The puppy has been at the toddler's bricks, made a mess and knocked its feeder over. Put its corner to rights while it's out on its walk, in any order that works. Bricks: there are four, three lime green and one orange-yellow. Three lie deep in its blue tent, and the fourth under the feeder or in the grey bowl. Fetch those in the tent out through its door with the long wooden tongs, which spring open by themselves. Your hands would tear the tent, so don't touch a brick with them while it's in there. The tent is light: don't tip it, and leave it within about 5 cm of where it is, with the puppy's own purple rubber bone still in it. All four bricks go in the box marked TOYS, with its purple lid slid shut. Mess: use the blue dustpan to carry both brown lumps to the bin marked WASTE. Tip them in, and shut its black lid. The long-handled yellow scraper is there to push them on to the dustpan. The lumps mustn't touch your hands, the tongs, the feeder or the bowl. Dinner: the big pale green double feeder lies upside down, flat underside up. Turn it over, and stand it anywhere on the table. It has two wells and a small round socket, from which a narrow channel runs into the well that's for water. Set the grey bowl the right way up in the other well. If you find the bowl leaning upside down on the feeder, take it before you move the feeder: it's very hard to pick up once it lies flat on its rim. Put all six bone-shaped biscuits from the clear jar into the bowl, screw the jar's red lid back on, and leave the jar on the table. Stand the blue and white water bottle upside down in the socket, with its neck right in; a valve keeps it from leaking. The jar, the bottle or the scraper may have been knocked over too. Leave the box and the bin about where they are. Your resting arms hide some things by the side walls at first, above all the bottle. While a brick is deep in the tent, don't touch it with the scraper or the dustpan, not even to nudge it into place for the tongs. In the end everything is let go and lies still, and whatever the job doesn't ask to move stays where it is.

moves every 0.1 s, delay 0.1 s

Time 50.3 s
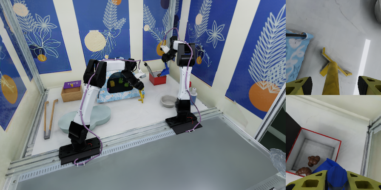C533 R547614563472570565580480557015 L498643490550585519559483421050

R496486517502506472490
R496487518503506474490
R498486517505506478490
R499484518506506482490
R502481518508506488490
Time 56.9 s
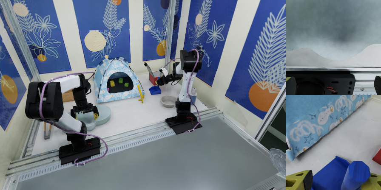C533 R529641520424546545551500586050 L424647407505599490593499538085

R501498502
R501499502
R501499502
R501499502
R500499502
hold
R501499502
hold
R501499502
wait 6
R506496492499498500506 L501507506502499500500
R512492482497497500506 L502514510504497500500
R521484477497497501511 L503527510504497500500
R526477475497498502508 L503535511505497500500
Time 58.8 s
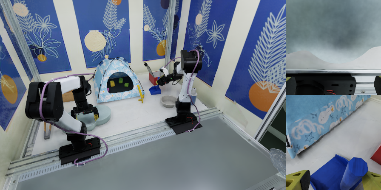C533 R532639519424547546551498586056 L424649407505599491592499538085

R522479481498499502507 L502535510504498501500
R515484486498499502500 L501531511503499501500
R505494488497498503500 L497519520506499503500
R501499490496498503500 L493511526508499504500
R498501491496498504500 L490506530514498507500
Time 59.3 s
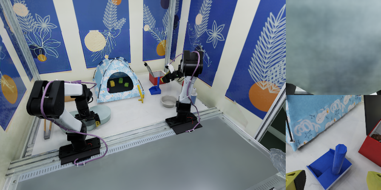C533 R540631516426546548552494585064 L423661407504600491592499540085

R498500493497498504500 L489504530518498509500
R499499494497499504500 L489503528522498511500
R499500494497499503500 L489501528524498511500
R499500495497499503500 L490500528525498511500
R499500496 L490499529525497511500
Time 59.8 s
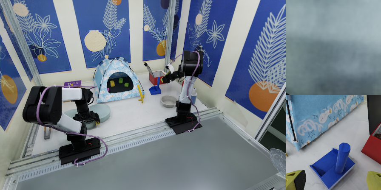C533 R540631515424546547551497586064 L421663413496599510592500539085

R499500498 L491498530525498511500
L492496531526498510500
L492495533522499508500
L493494534519499506500
L493493533513499504500
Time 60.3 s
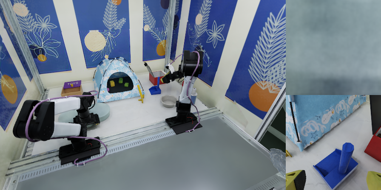C533 R539631514423545545550499586064 L418666418487593533592500538085

L493494530509499503500
L493495523506499502500
L494493520506499502500
L497492518507499501500
L498492517506499501500
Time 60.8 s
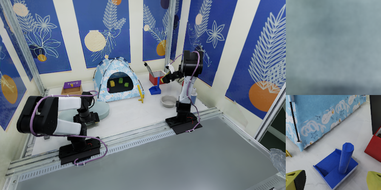C533 R539631514423545545550499586064 L416666422484592536592501539085

L499492516506499501460
L499492516506500501460
L499492515506499501460
L499492515506499501460
L499492514506499501460
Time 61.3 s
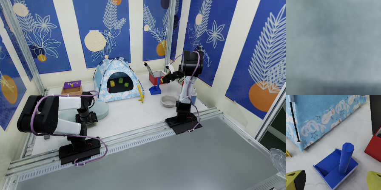C533 R539631514423545545550499586064 L416666423484592536592500539062

L499492513505499501460
L499492512505500501490
L499492512505500501490
L500492510504500500490
L499494507503500500490
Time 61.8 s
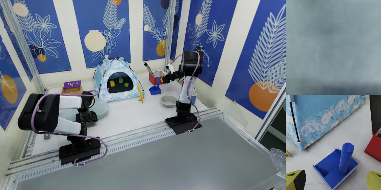C533 R539631514423545546550499586064 L416666424484591537592500539062

L499494506
L499494505
L500495504
L500497503
L500498501
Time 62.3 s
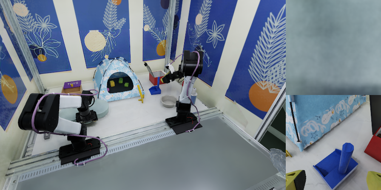C533 R539631514423545546550499586064 L416665426484591539592500540062

hold
hold
hold
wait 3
R495498491491501500500 L500497495497500500490
R489496482482502501500 L500493490495500500490
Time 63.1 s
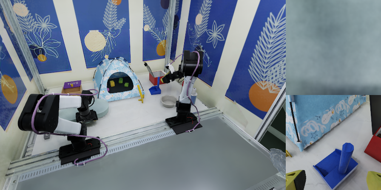C533 R539631514423545545550499586064 L416665426484590540592499539062

R476483470472502502500 L502480489495500499490
R464472459465500502500 L504472487494500498490
R455460454462500503500 L512467491498501490490
R453458452460500502500 L520468495501502483490
R450462451457501502500 L528472497504502475490
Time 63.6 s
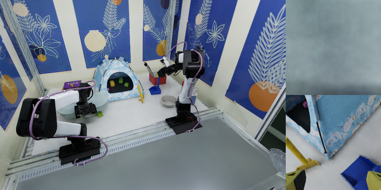C533 R526619507420553529546522586064 L417651429486588545592494539062

R448464451456501501500 L535473500507503470490
R446467453455501501500 L538472503509503467490
R445471457454501500500 L540468505510503465490
R443476460454500499500 L540465508511503464490
R441475461455500499500 L540462510513503464490
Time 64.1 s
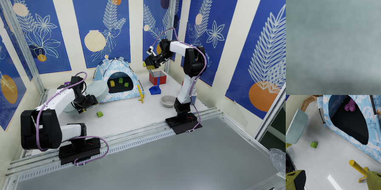C533 R501600492417555500538558573064 L424638432511580559584461537062

R438474461457499500500 L540460512515503464490
R436472461458498501500 L538454516517503464490
R438475464461497501500 L537450519519503464490
R440478469465497501500 L535450520520503464490
R449483476472497502500 L535449519521503464490
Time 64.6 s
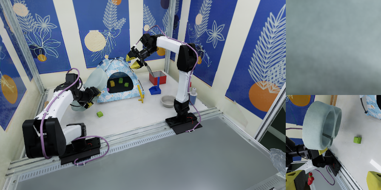C533 R475589478417548471534584542064 L434624436536559572562427529062

R457486481478497502500 L534451517521504465490
R471490487485498502500 L534452515521505465490
R479492491490498502500 L534449513522505465490
R488495494494498502500 L532446512524505465490
R492496497497498502500 L529442510526503465490
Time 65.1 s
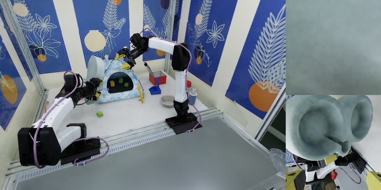C533 R462586472418540459532592524064 L444609442551524583528405511062

R495498497498498502500 L524441509526501465490
R496499498 L521440507527501465490
R496499497 L519446506524501467490
R496500497 L517453505522501469490
R496500498 L516462501518501474490
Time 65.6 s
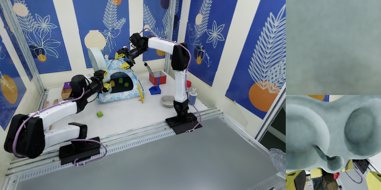C533 R461585472418538458531592523064 L455594447555485582491401488062

R497501499 L513469499516501478490
L510482497511501485490
L508490495508502490490
L505495493505503494490
L504499492504503497490
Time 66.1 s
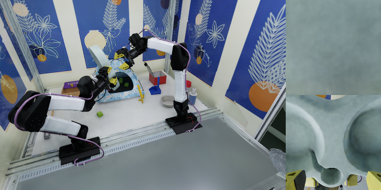C533 R460585472418537457530593522064 L461588451550469581473406480062

L504502492503503498490
L505504492502503499490
L505505492502504500490
L506506493501504500490
L505505494501504500490
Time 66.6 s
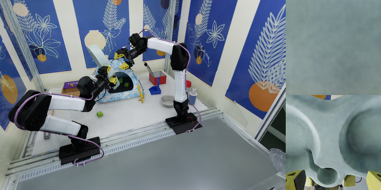C533 R460585472418537457530593522064 L460588450549467581472407478062

L505502495501503500490
L504500496
L503500497
L502500499
hold
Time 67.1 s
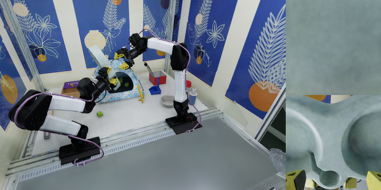C533 R460585472418537457530593522064 L461588449550465579470407478062

hold
hold
hold
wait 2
R493498501502503502500
R484497503503505504500
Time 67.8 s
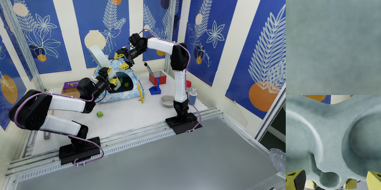C533 R460585472418537457530593522064 L462588449551465579471407478062

R474500497504507505500
R469504493505508506500
R471505490505507505500
R474501491505506505500
R480496495505506504500
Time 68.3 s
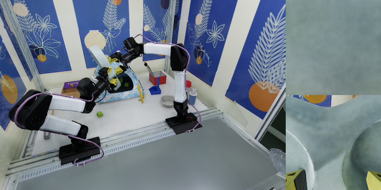C533 R450590466417535457528593522064 L462588449551465579471407478062

R484498498504505503500
R489502501503505501500
R493506503502504500500
R495507505502504499500
R496507505502504500500
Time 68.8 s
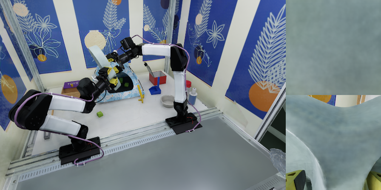C533 R445589463415534459526594524064 L461588449551465579471407478062

R497506505502503500500
R497506505502503500500
R497506505502503499500
R497506505502503499500
R498506504501503499500
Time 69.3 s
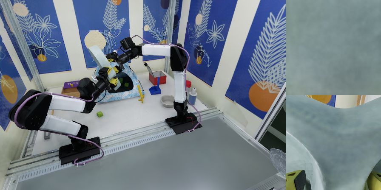C533 R445589463415534460526594524064 L461588449551465579471407478062

R499505504
R500504503
hold
hold
hold
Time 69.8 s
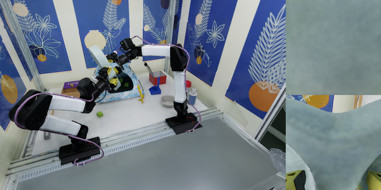C533 R444591464414535462527593524064 L461588449551465579471407478062

R500499500500500500460
R500499500500500500460
R500499500500500500460
R500499500500500500460
R500499500500500500460
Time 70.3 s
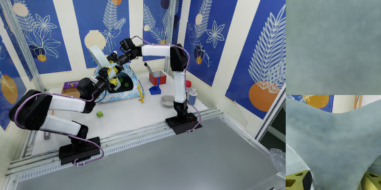C533 R444591464414535462527593524051 L461588449551466579471407478062

hold
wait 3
L500500500500500500525
L500500500500500500525
L500500500500500500522
R501499499
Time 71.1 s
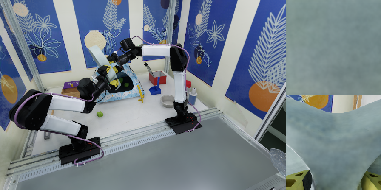C533 R444591465414535463528593524051 L462588449551466579471407478085

R500498499
R500498499
R500498499
R500498499
R500498499
R500498499
R500498499
R500498499
R500498499
R500498499
R500498499
R500498499 L498508496498501501500
R500498499 L496516492495502502500
R500498499 L493531481491504505500
L490548474486506508500
L487556474480508514500
L487559478476510519500
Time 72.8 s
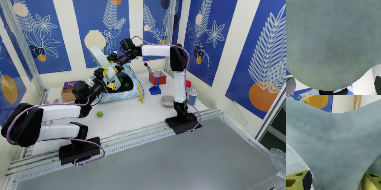C533 R444591464414535462528593524051 L458590441554466577472406479086

R509506497503498495490 L486562486471510524495
R518514495506496490490 L487564489467511527495
R531516493512493484490 L486559490466510529494
R541516493517492480490 L484551485470510528500
R545515496520492478490 L483548483470509527495
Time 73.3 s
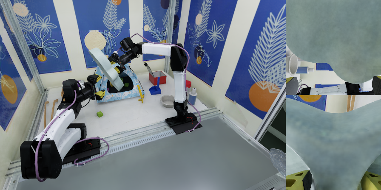C533 R448592462419544460533589531051 L445602438558501582499400502079

R548517497521492476490 L481551484469508527500
R545523499522493475490 L479550483468508526495
R543527499522493473490 L477547482469507527500
R539531497523493473490 L475543482470506527495
R534531495523492473490 L472541482471505527500
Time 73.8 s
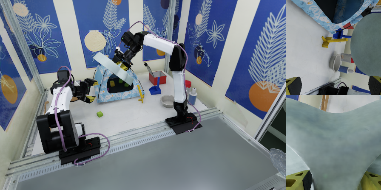C533 R460592461434568468545570555051 L434614438551547572531412535072

R529534494524493473490 L468539482471504528495
R525535495525493473490 L466538482471502528500
R519538495525494473490 L466536482470502528495
R515540495526494474490 L466535481470502528500
R510542497525495477490 L467532482470503528495
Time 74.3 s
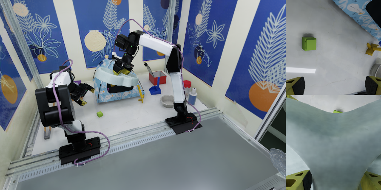C533 R465601455457588482551540576051 L422627438532580550556441559065

R509544499524495479490 L466532481470503528500
R507549502520496482490 L469530481471503526500
R504556505518497484490 L471527481472502524500
R501561509515498488490 L476521482476502520500
R499563511513499492490 L480517483479502517500
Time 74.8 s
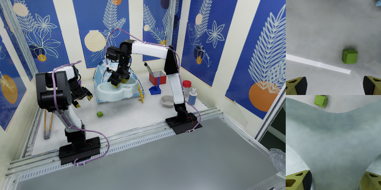C533 R464617448475597496548516586051 L412638438507597524570478568061

R501563512511500494490 L487511483483502511495
R501562513510500496490 L493507483486502507495
R502557512509500496490 L496503483489501505500
R504553511509499496490 L498502483490501503500
R505547509508499496490 L499502483490501502500
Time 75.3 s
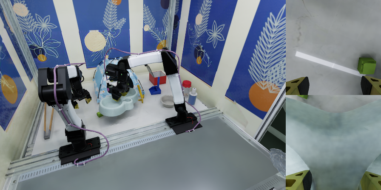C533 R464640449481598500548509587051 L408642438496599515572492569056

R508544508508499495490 L499502483490501502500
R509538508507500495490 L499502483491501502500
R510534508507500494490 L499501483491501501500
R511531508506500494490 L500501484492501501500
R513530508506500494490 L501501487493501500500
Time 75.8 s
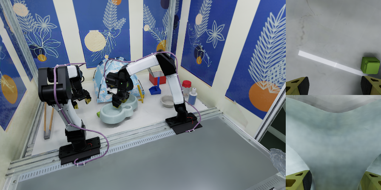C533 R463652449481598501547508588051 L408642437495599513573495569056

R516528508506500493490 L501501490495500500500
R517525507506500493490 L501501494497500500500
R517521507506500492490 L501500497
R518518507506500492490
R518515507506500492515
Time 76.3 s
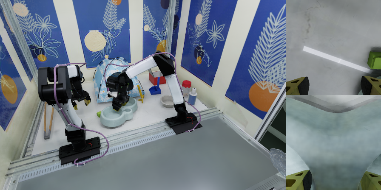C533 R463658449481598501547508588051 L408642434495600506573500568056

R519514507506500492515
R519513507506500492514
R520513507506500491500
R521513507506500491500
R521513507506500491500
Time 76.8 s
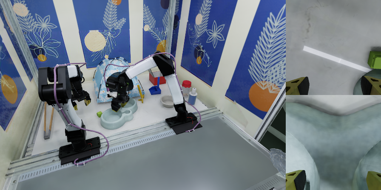C533 R462658449481598502547508588064 L408642434495600506573500568056

R520512506505500491500
R516509504503500493500
R510505502502500495500
R510505502501500496500
R509505501501500496500
